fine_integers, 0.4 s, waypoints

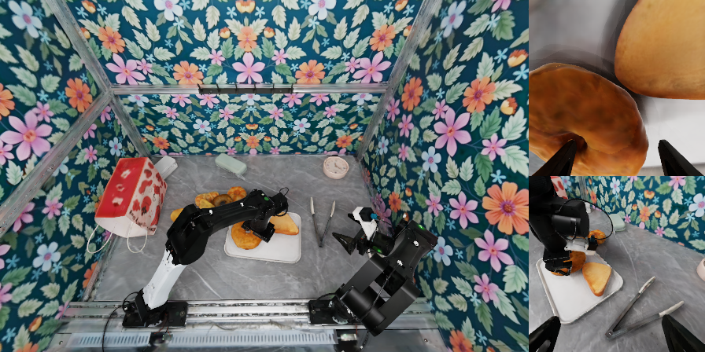R 216 -320 214, 66 67 -35, 71 -71 -1, 92. L 271 -29 41, 5 12 -99, -50 -86 -13, 75. Camera -115 -55 884, 63 -1 -77, -1 -100 0
21604,-31982,21426,-20954,-8652,-14558,9181,27085,-2864,4079,-29078,7825,-260,7542

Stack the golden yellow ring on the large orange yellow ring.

21607,-31975,21444,-20954,-8651,-14557,9260,30069,-1468,10150,-28662,8296,-2409,8604
